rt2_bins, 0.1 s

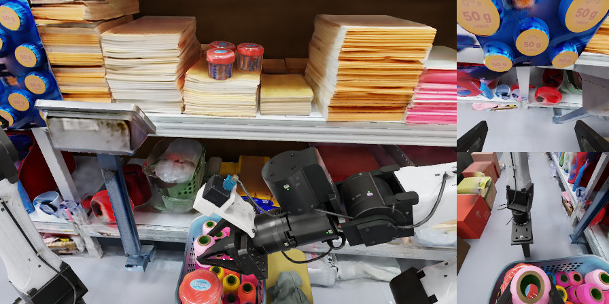R 29 47 -51, 5 88 -48, 100 -6 -1, 29. L 278 577 40, 83 -4 -56, -1 -100 6, 95. Camera -246 -4 305, 84 5 -53, 5 -100 -2

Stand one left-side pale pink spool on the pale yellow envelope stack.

0 141 120 142 129 126 108 203 128 128 128 128 128 128 0
